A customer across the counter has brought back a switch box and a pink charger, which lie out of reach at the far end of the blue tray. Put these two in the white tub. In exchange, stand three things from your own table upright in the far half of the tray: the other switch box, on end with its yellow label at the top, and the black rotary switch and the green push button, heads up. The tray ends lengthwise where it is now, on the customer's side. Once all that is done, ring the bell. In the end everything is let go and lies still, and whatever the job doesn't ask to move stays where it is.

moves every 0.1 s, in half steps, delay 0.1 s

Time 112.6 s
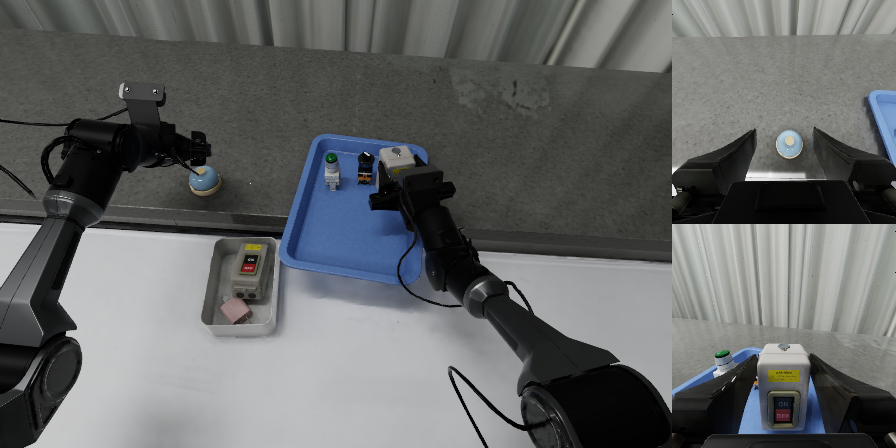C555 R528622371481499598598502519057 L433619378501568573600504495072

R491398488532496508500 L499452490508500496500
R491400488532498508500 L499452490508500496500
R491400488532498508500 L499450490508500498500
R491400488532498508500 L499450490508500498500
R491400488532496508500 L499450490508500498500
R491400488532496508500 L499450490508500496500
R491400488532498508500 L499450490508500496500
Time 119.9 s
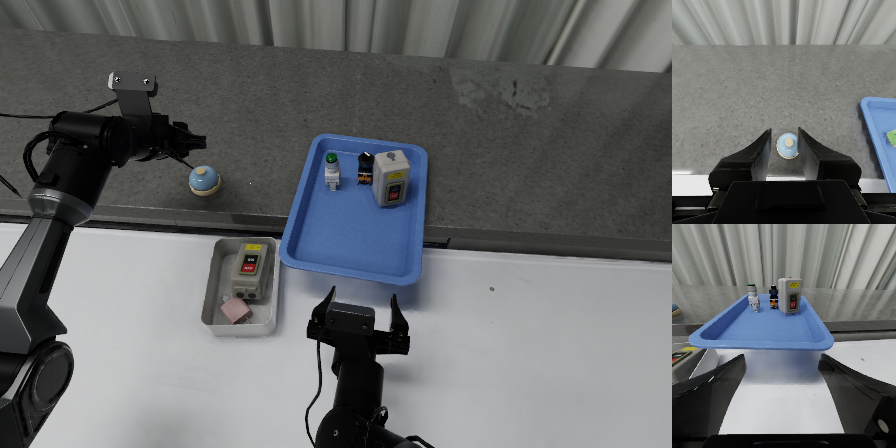C555 R511640315519527595598499481085 L433613377502565576600503495032

R490496509516494493500 L500504502500500500494
R492484506514496493500 L500502502500500500494
R494484506514496493500 L500502502500500500494
R494484506514496493500 L500502502500500500494
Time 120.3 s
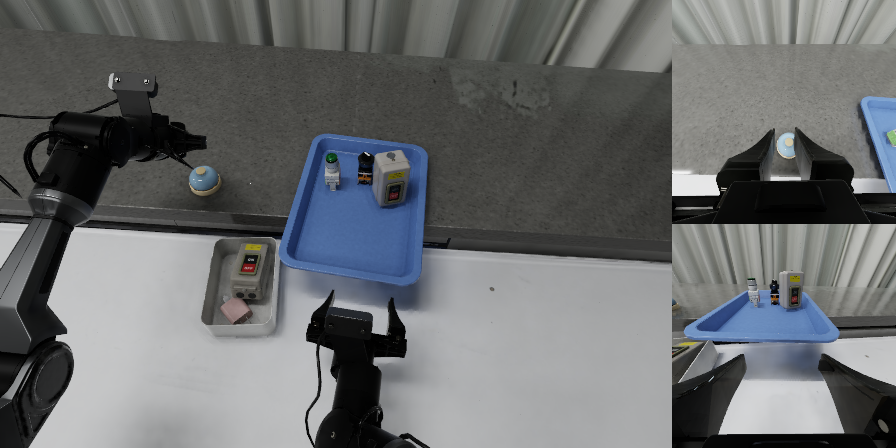C555 R510643315518526595598500481085 L433613377502565576600503495024

R494484506514496493500 L500502502500500500494
R494482506514496493500 L500502502500500500494
R494482506514496493500 L500502502500500500494
R494482506514496493500 L500500502500500500494
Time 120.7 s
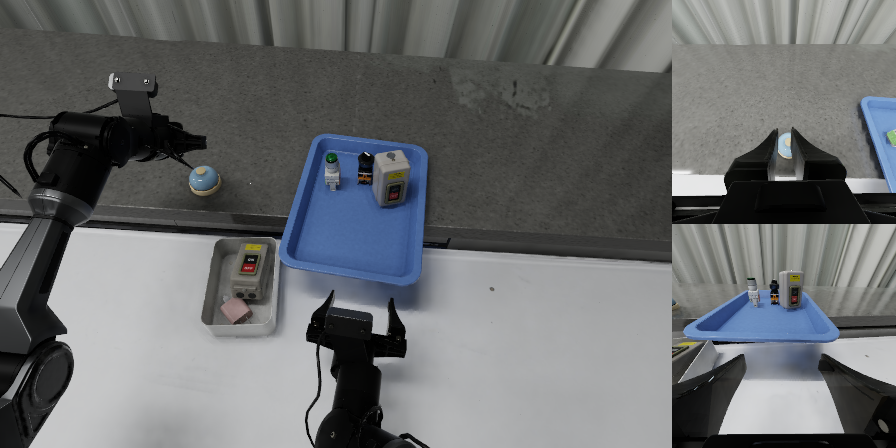C555 R510643315518526595598500481085 L433613377502565576600503495015

R494482506514496493500 L500500500500500500495
R494482506514496493500 L500502500500500500495
R494486504512496493500 L500504500500500500495
R496488502510496495500 L500504500500500500495
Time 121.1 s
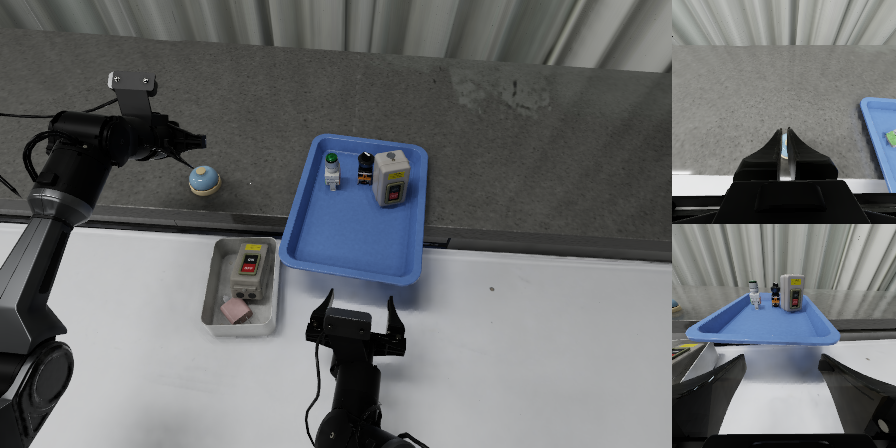C555 R510642316517524596598499482085 L433613377502565576600503495004

R502488500508500496500 L500504500
R504488500506502498500
R506488500506502498500
R504488500506502496500
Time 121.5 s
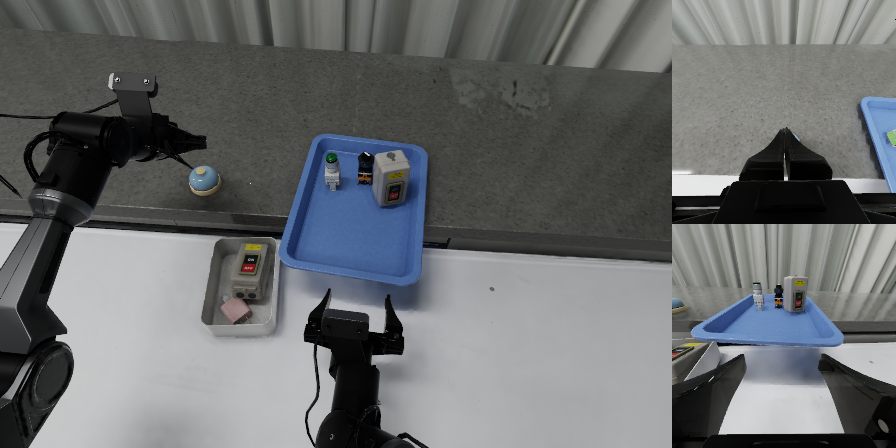C555 R509642316516523596599498484085 L433613377502565576600503495000

R504490500506502498500
R504488500506502498500
R506488500506502498500
R504488500506502498500
R504488500506502498500
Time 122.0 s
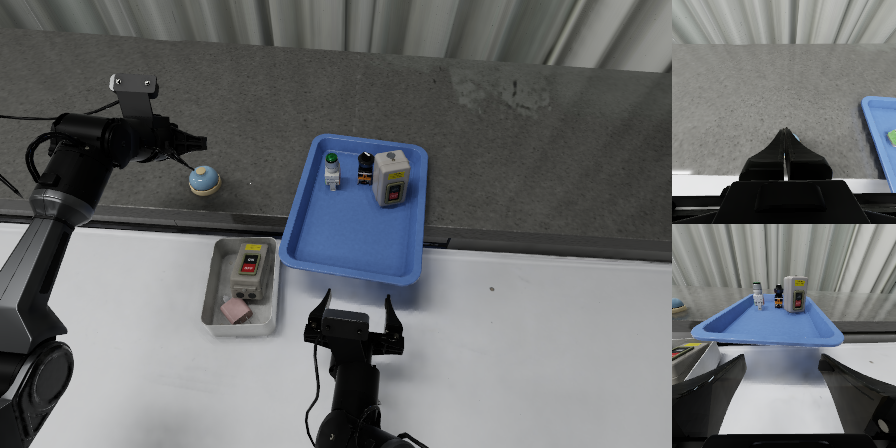C555 R509642316516523596599498484085 L433614377502565576600503495000

R504488500506502498500
R504488500506502498500
R504488500506502498500
R506488500506502498500
R510494507502506500500
R515498513498512502500
R517498519498512502500
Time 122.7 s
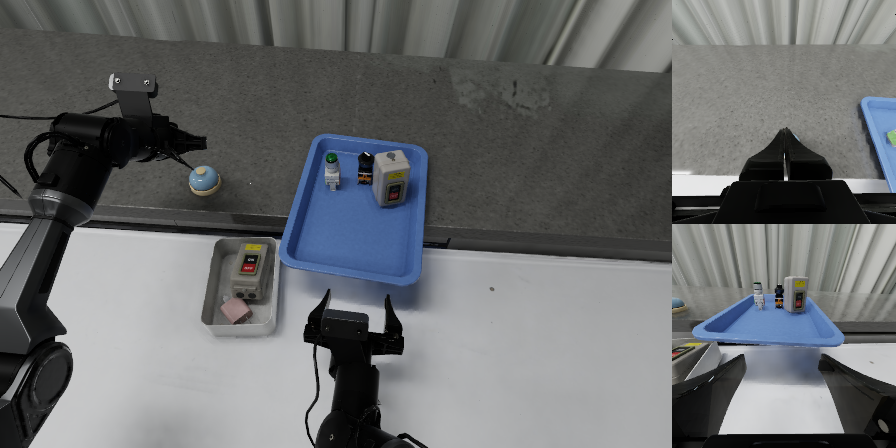C555 R509642316516523596599498484085 L433613377502565576600503495000

R517500521498512502500
R515500521498508502500
R511500521
R509500522
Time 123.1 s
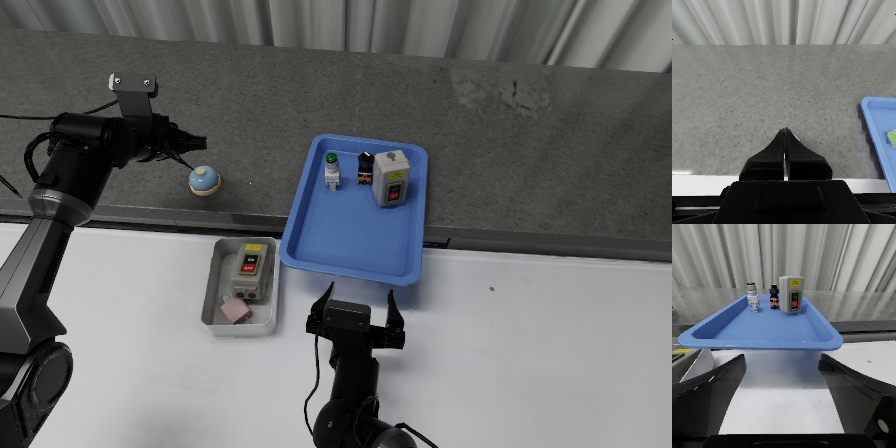C555 R511642319520523595598499480085 L433613377502565576600503495000

R507502522
R503504524
R502504528
R502504538494496502500
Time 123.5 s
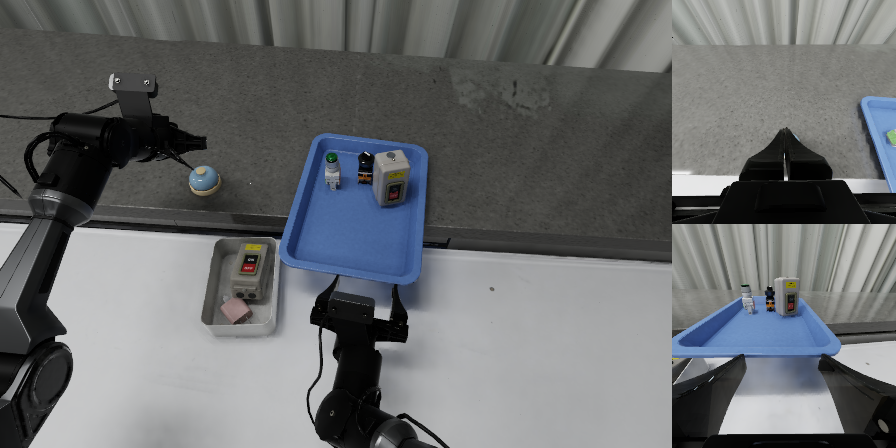C555 R512641321522522595597499477085 L433613377502565576600503495000

R506504546494494502500
R509506554492494502500
R509508560492494502500
R510508568492494504500
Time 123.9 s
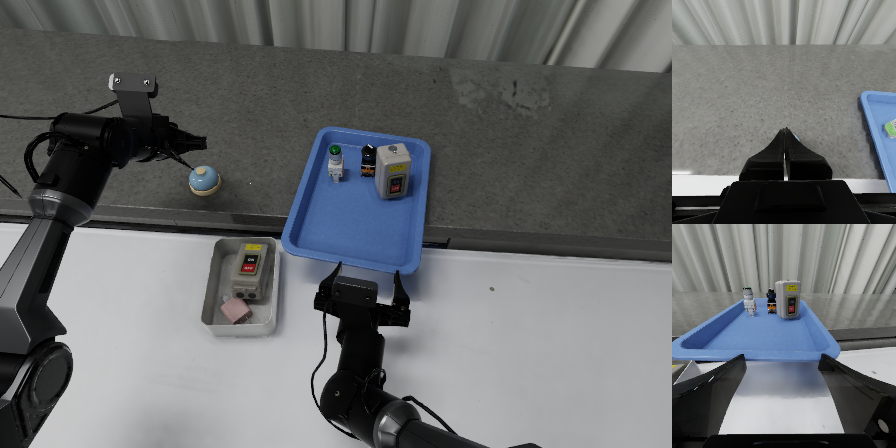C555 R514640328522522595598500478085 L433613377502565576600503495000

R510508574492492504500
R510508578492490504500
R510506582492490502500
R508504582492490502500
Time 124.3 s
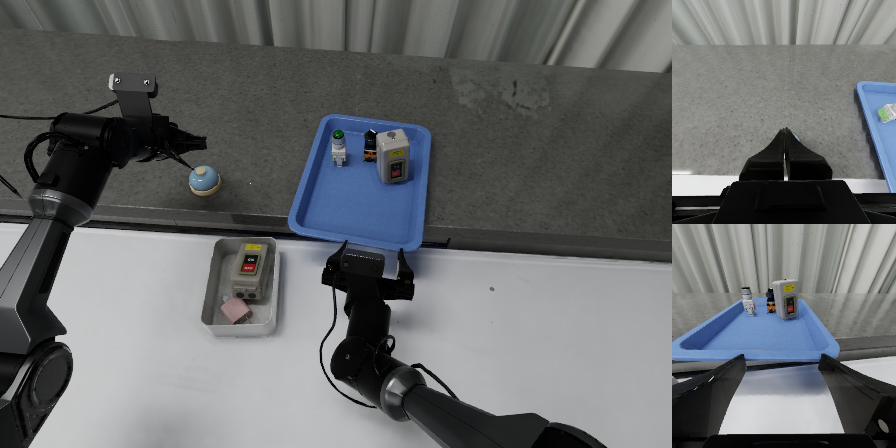C555 R517640339521522595598501479085 L433613377502565576600503495000

R508500582492492504500
R508496582492492504500
R508494582492492504500
R508490582494492504500
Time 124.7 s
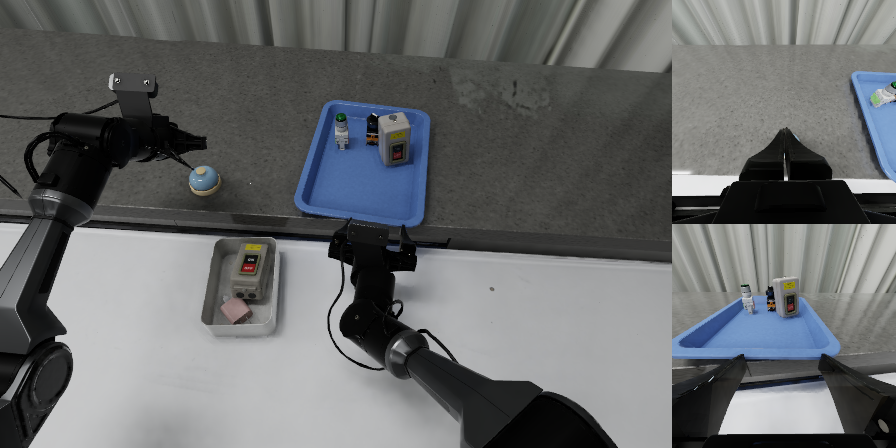C555 R519641351519524595598500480085 L433613377502565576600503495000

R508488582494492506500
R508484576494492506500
R506486572494492508500
R503486564494494508500
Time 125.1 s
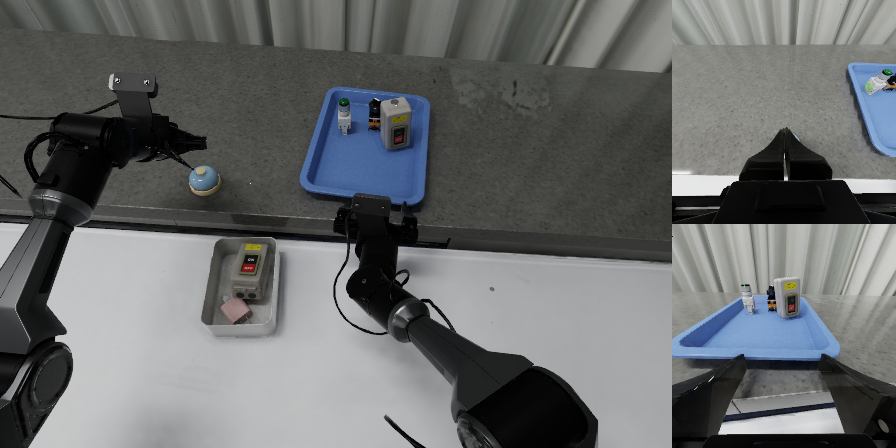C555 R521641364519524595598499481085 L433613377502565576600503495000

R503484558494494508500
R503484548494492508500
R500480542496492508500
R500480536496490508500
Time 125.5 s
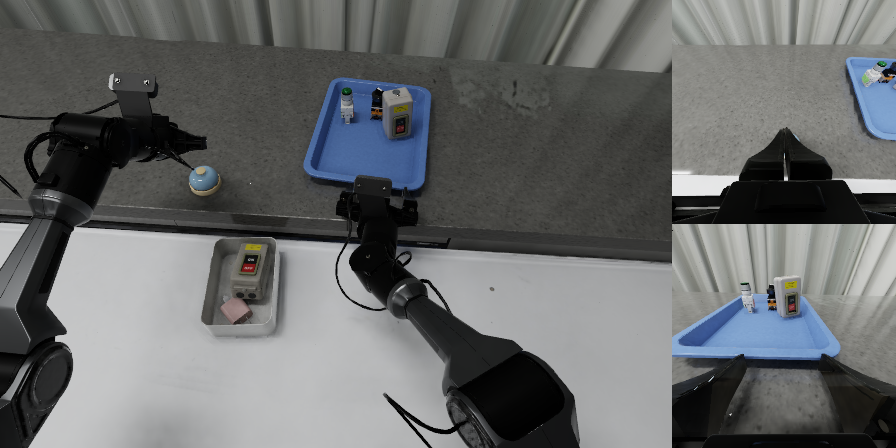C555 R523641373520525595598499480085 L433613377502565576600503495000

R498478530497490510500
R495480520497490510500
R493480512498490508500
R490476493500490508500
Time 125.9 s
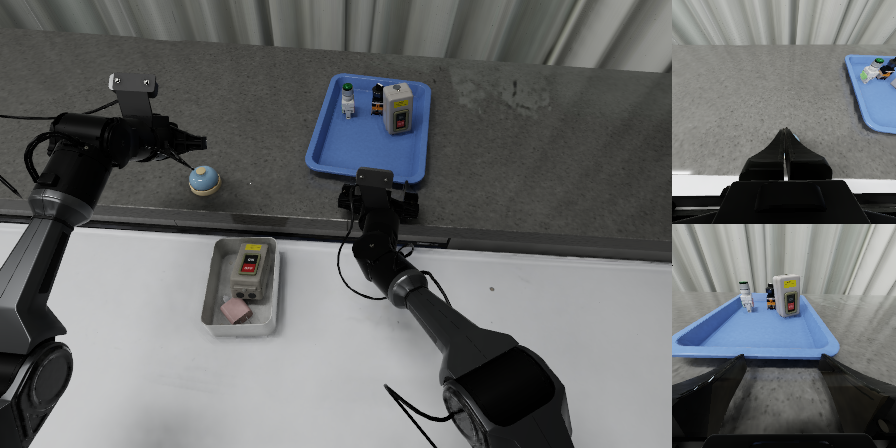C555 R523641376520526594598499479085 L433613377502565576600503495000

R487472477500490508500
R481462451500490508500
R472434433507488510500
R464412418509488510500
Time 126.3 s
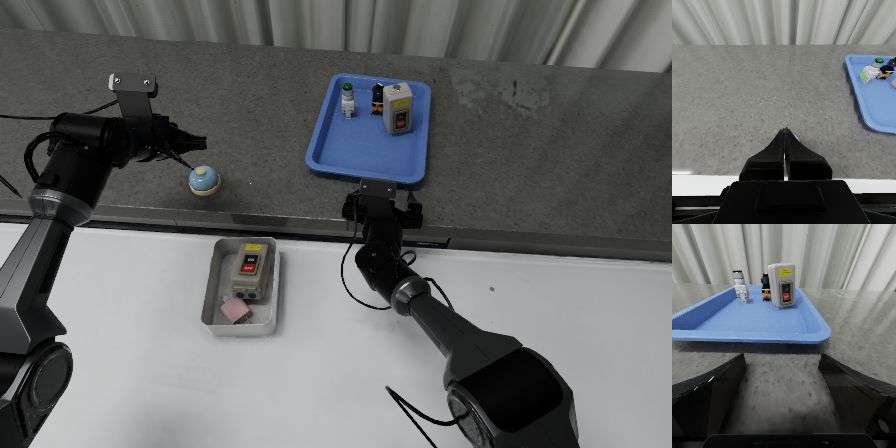C555 R526644371522529593598497478085 L433613377502565576600503495000

R455408406507488510500
R460418418501490510500
R468430432497492510500
R474450457497492510500
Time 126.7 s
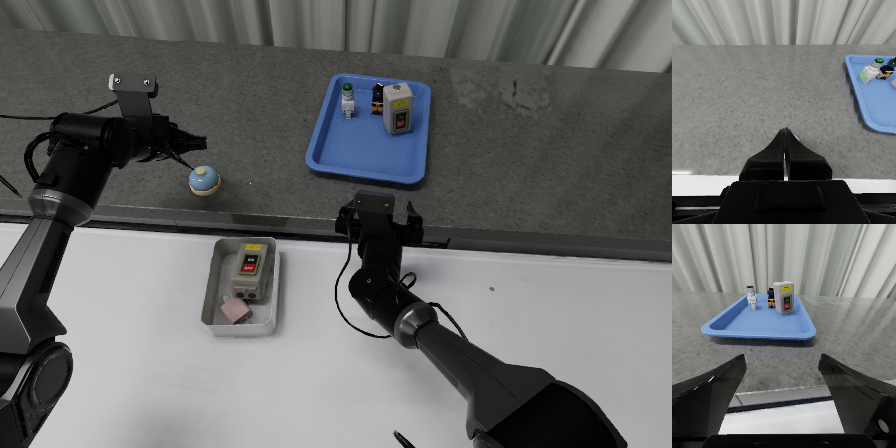C555 R521635358520527594598498480085 L433613377502565576600503495000

R483466479497492510500
R481476491498490508500
R482478495498490508500
R480478495500490508500
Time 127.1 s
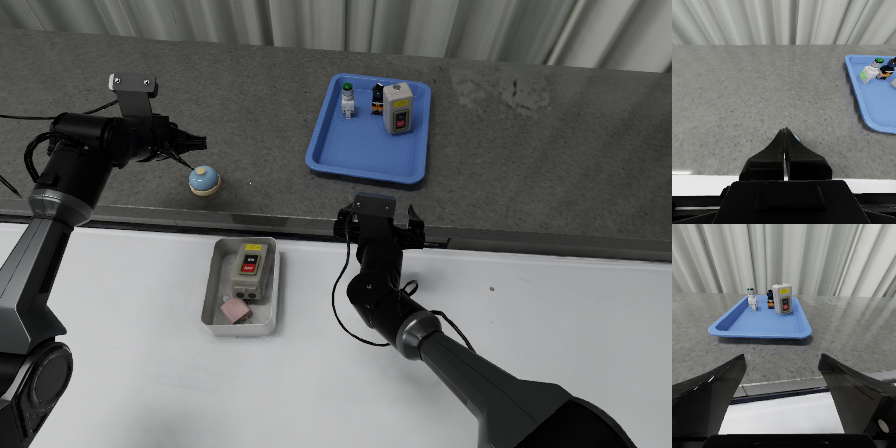C555 R521632354521528594598498479085 L433613377502565576600503495000

R480476497500490508500
R480476497501490510500
R478476497501488510500
R478476497501488510500
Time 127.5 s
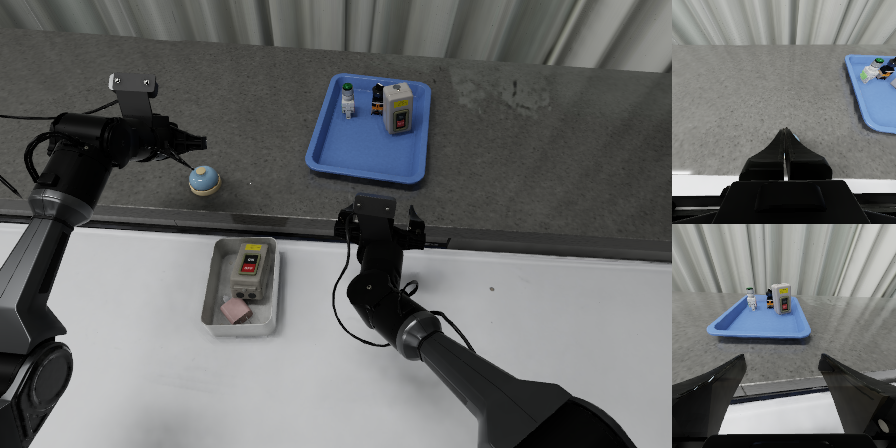C555 R522632354521528594598498478085 L433613377502565576600503495000

R478476497501488510500
R478474497500488508500
R478474497500488508500
R478474497500488508500
R478474497500488508500
R478474497500488508500
R478474497500488508500
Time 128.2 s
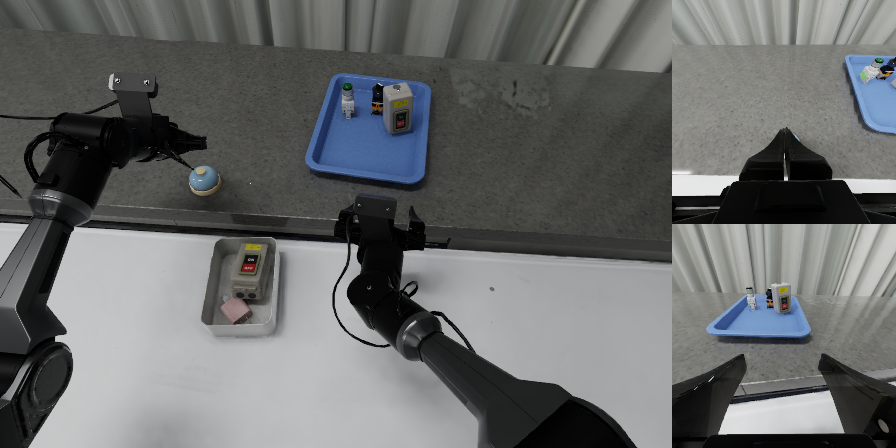C555 R522633354521528594598498478085 L433613377502565576600503495000

R478480499498488508500
R482490501498492506500
R488498501498494502500
R492498502
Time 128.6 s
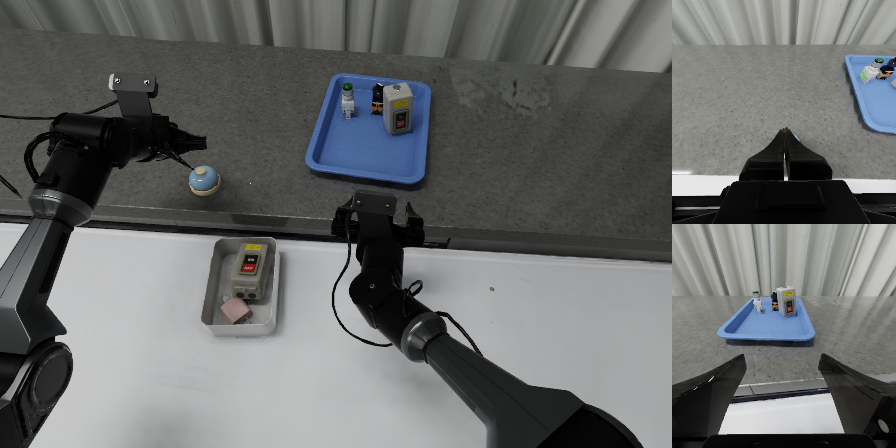C555 R520630354517528594598501482085 L433613377502565576600503495000

R494498502
R494498500
R494498502
R494498502
R494498502
R494498502 L500506502
R494498502 L502512506498500498500
R496496502 L502512506
R498496502 L502516508
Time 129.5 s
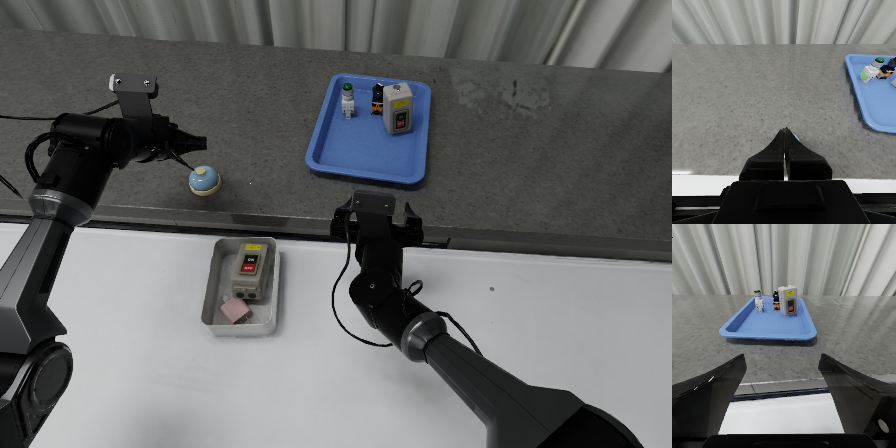C555 R519630354516529595599501483085 L433614377502565576600503495000

L505522510
L505522510498502498500
L505524510
L505524510
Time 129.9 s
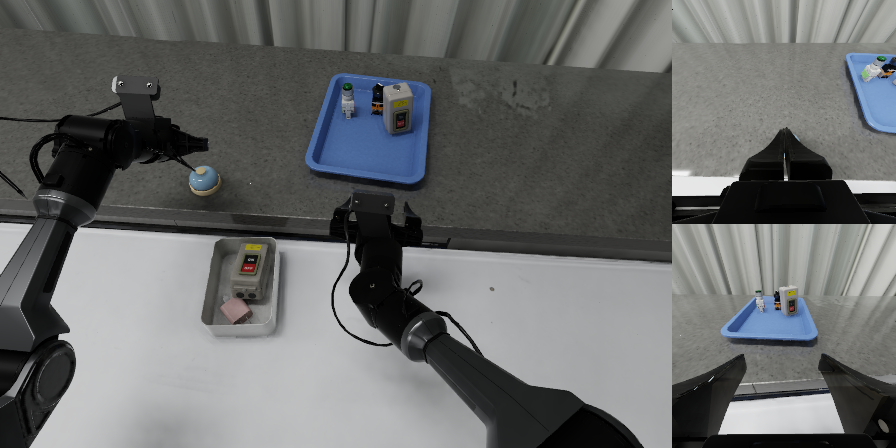C555 R519630354515529595599501484085 L433615378502566575600502495000

L505522510498502498500
L505526510
L505528512
L503524510
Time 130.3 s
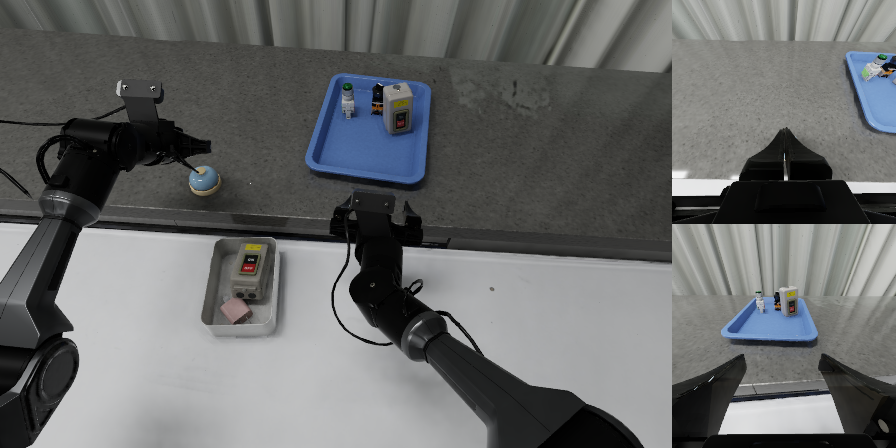C555 R519629354515528595599501484085 L433618379503566575600501495000

L505520512498502498500
L505520512
L505520510
L504522508496504500500
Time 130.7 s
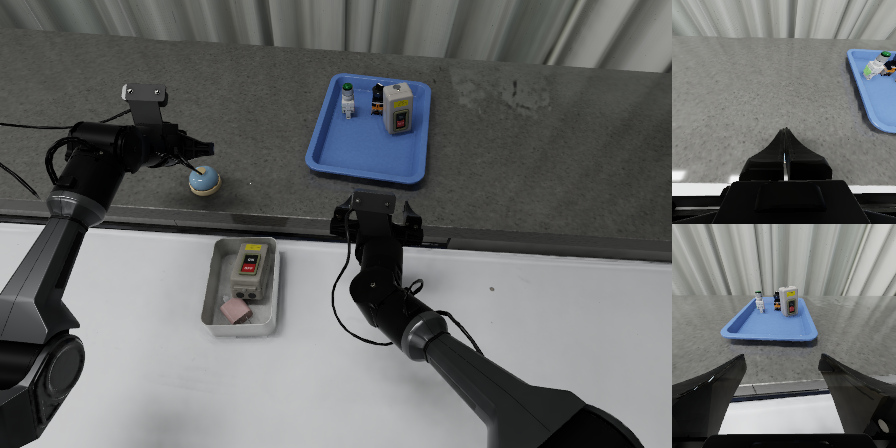C555 R519629354515529595599501484085 L434620380504567574600500494000

L504518508
L504518508
L502520506
L502520506498502498500
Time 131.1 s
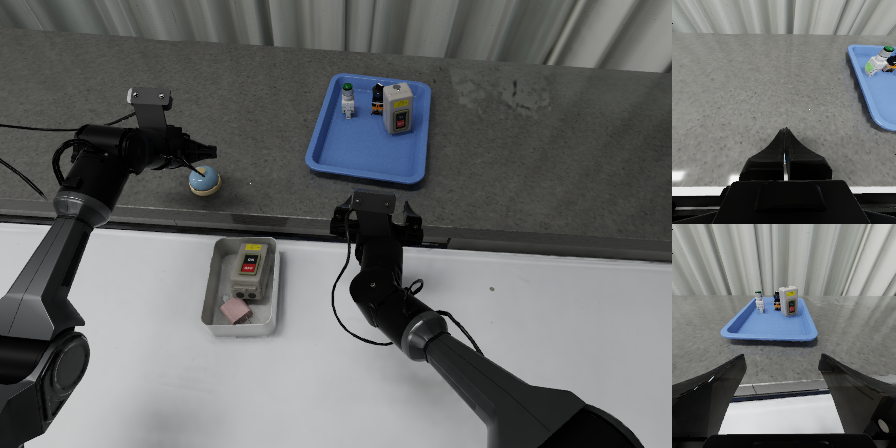C555 R519629354515529595599501484085 L434623381505567574600500493000

L502518506
L502524506
L500526506
L498526504
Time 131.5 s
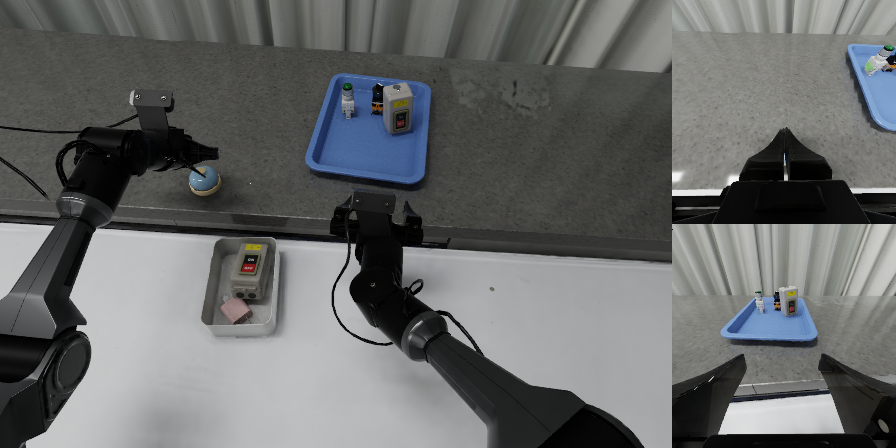C555 R519629354515529595599501484085 L435624381506567574600500493000

L500526504
L500528504
L500524502
L500524502
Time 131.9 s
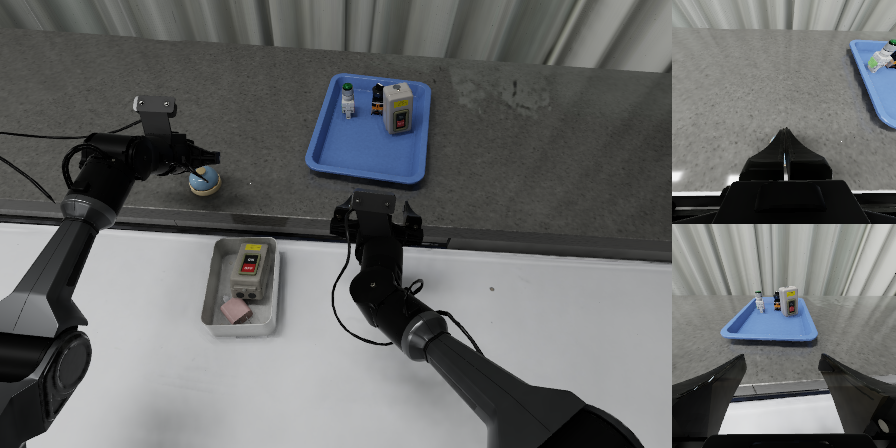C555 R519629354515529595599501484085 L435627381505568573600500493000

L500522502
L500516502
L500514502
L500516502
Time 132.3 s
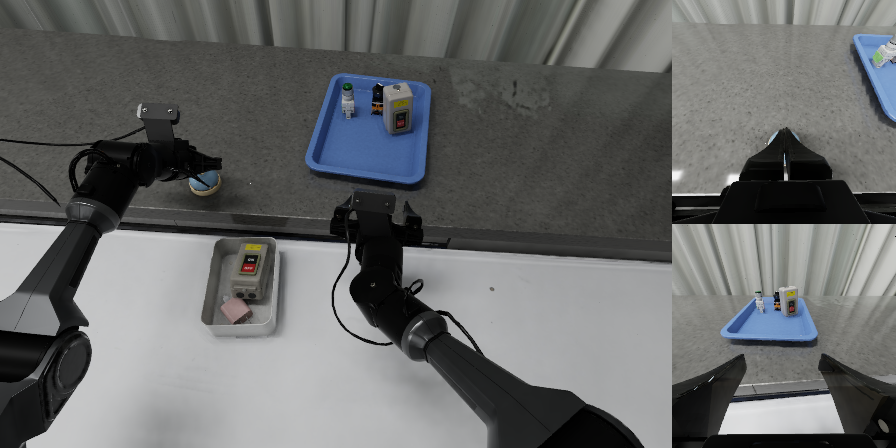C555 R519629354515529595599501484085 L435630381505568573600500493000

L500514502
L502514502
L502514502
L502514502
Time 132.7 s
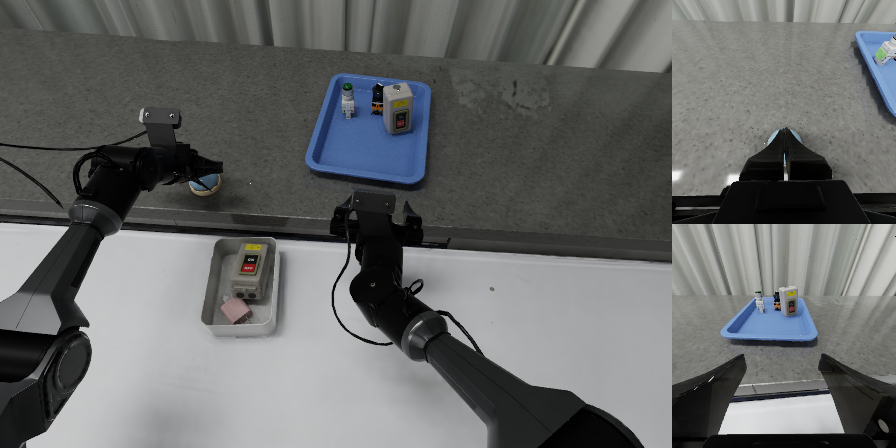C555 R519629354515529595599501484085 L435633382505568573600500493000

L502516500
L502518500
L502516500
L502512502
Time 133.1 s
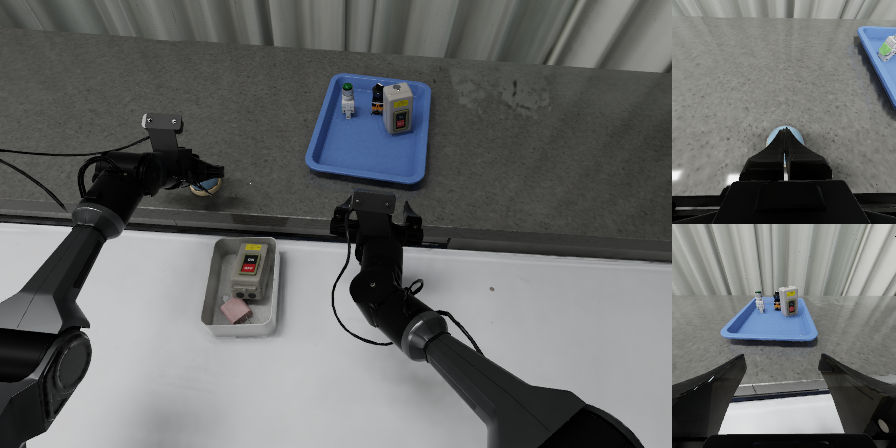C555 R519629354515529595599501484085 L434636382505568573600500493000

L502516500
L502518498
L502524498
L502528498
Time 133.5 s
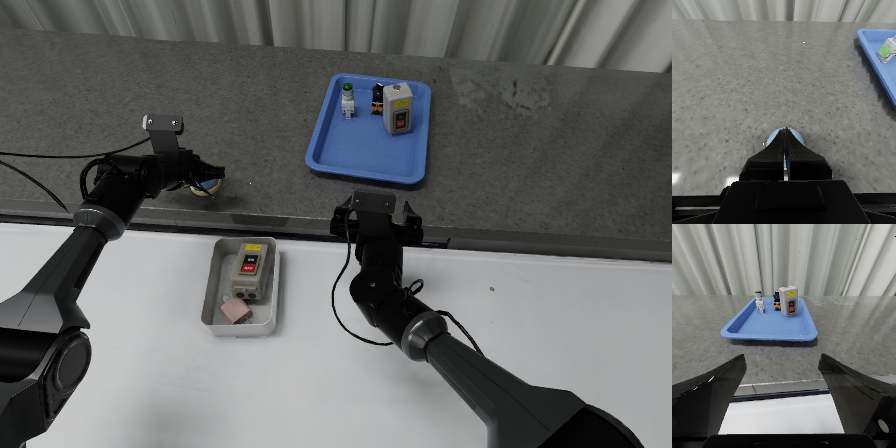C555 R519629354515529595599501484085 L434636382506567574600500493000

L502526496
L502532496
L502536494494500500500
L502538494492500500500
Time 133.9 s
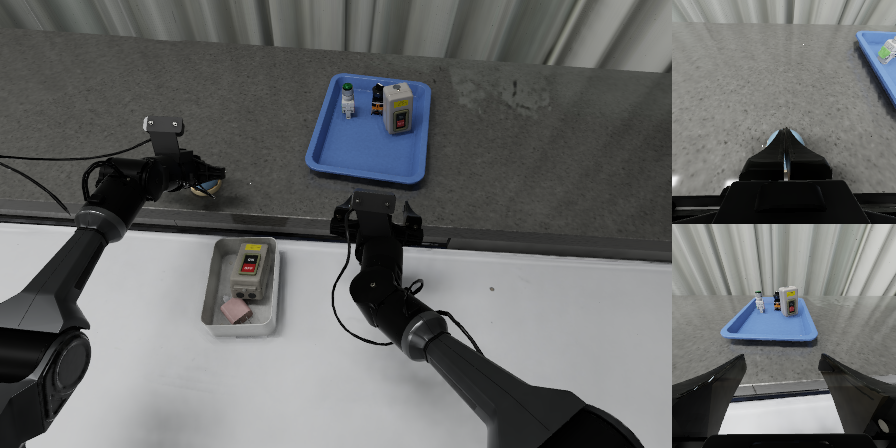C555 R519629354515529595599501484085 L435637383506565576600500493000

L502544492492500500500
L502550492490500501500
L501550490490500501500
L500500500500500500500
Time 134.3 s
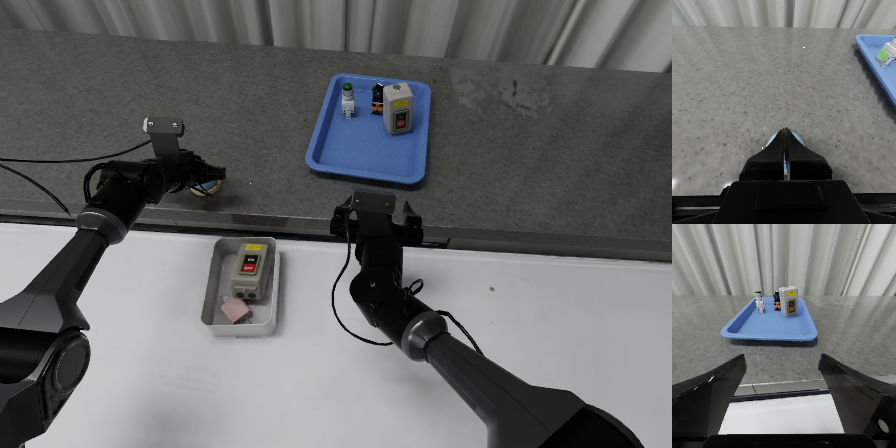C555 R519629354515529595599501484085 L435637383506563577600499493000

hold
L500504498
L500504498
L500486498
L500468498
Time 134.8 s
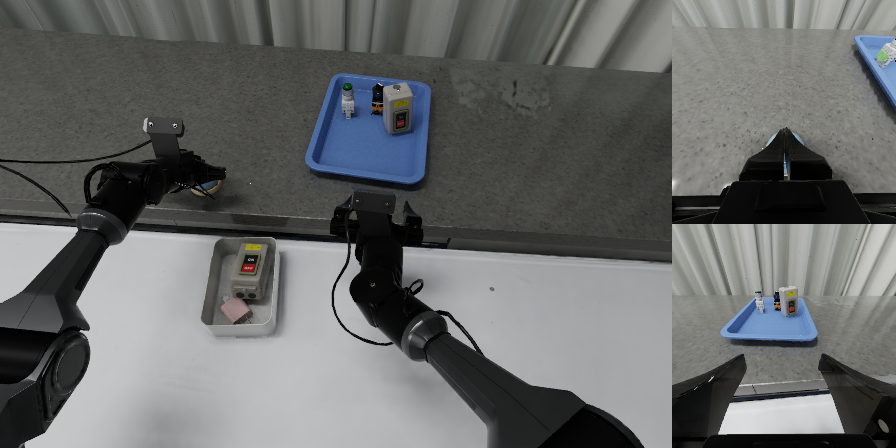C555 R519629354515529595599501484085 L435636384506563577600499493000

L500456498
L500450498
L500466498
L498482498
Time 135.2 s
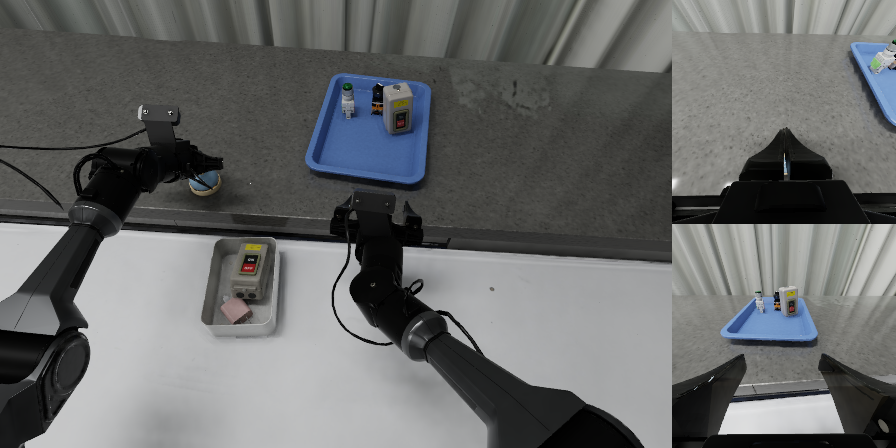C555 R519629354515529595599501484085 L435630383506564577600499493000

L498496500
L498496500
L498494502
L498496502
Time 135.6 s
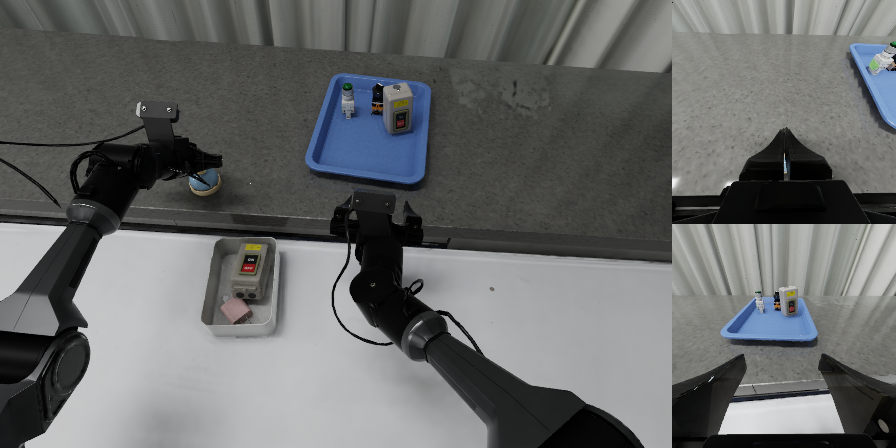C555 R519629354515529595599501484085 L435629383506564577600499493000

L498496502
L498496502
L498496502
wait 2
L495498484504500500540
L494498466506500500540
L493492438510500499540
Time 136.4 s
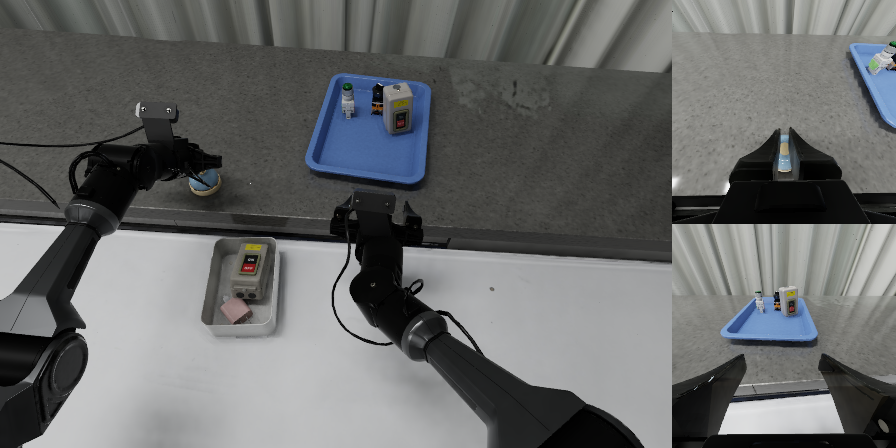C555 R519629354515529595599501484085 L435630382506564576600499493020

L492482422516500499540
L491476412520500499540
L491478412520500499540
L494484428516500499525
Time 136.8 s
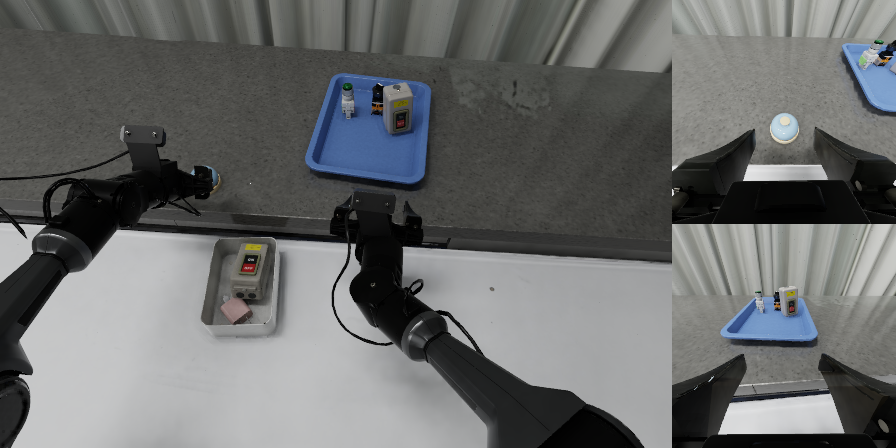C555 R519629354515529595599501484085 L433628368506560580600499493082

L497490446512500499510
L500498472508500500500
L503504488
L504508500
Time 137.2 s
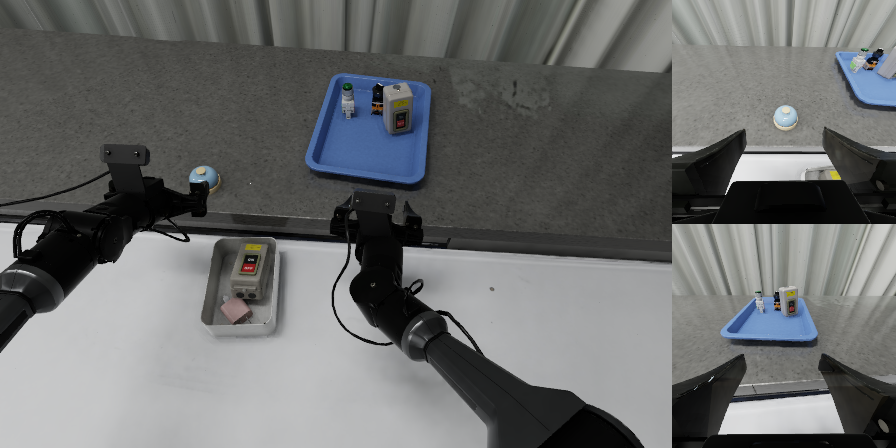C555 R519629354515529595599501484085 L432625359506555583600499493099

L504510502
L506512502
L506512502
L506512502
L506512502
L506510502
L506510502
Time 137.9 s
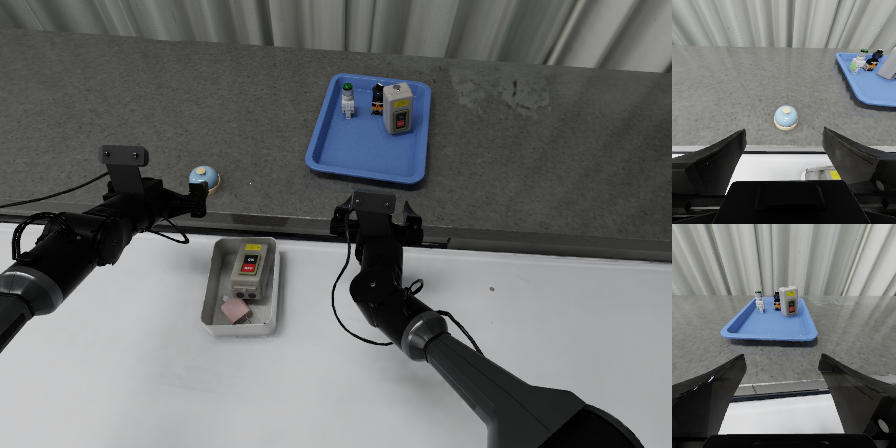C555 R519629354515529595599501484085 L432624359506554584600499494099

L504512502
L504512502
L506512502
L506512502
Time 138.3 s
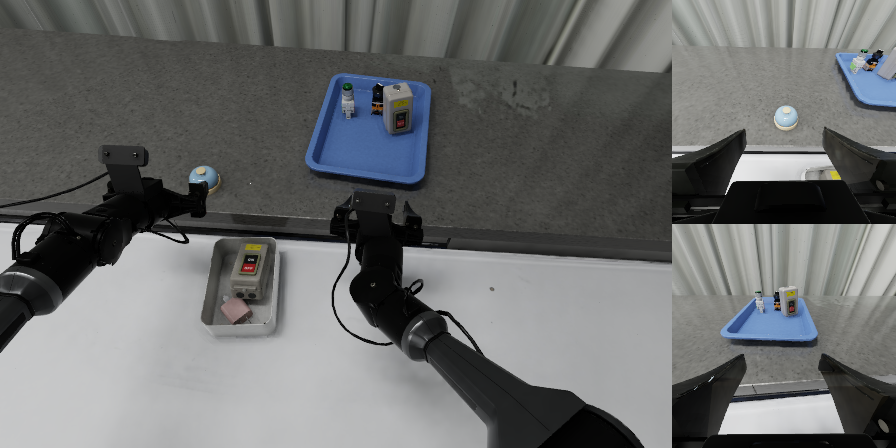C555 R519629354515529595599501484085 L432624359506554584600499494099

L506510502
L506512502
L506512502
L504512502
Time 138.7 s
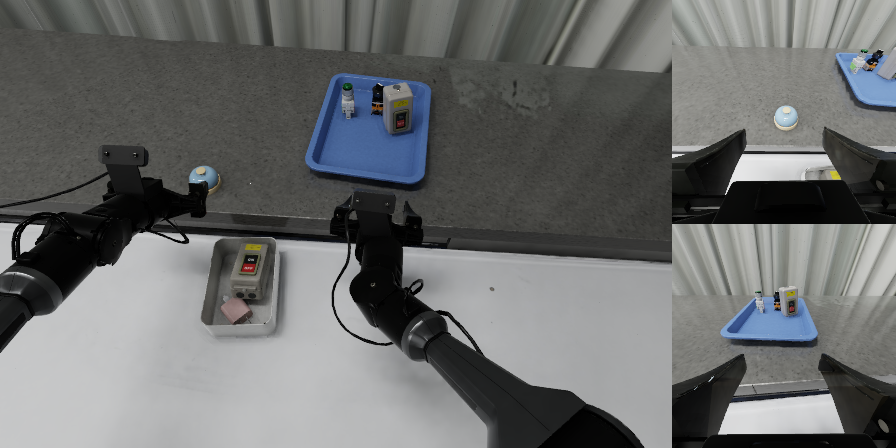C555 R519629354515529595599501484085 L432624359506554584600499494099

L506512502
L506510502
L506510502
L506510502
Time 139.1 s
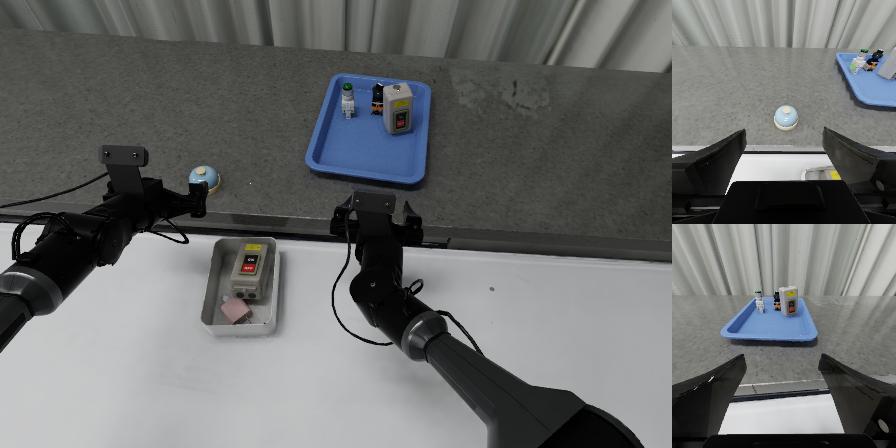C555 R519629354515529595599501484085 L432624359506554584600499494099

L506512502
L506512504
L504512504
L504512502
L504512502
L506512502
L506512502
L506512502
L506512502
L506512502
L506512502
L506512504
L506512504
done
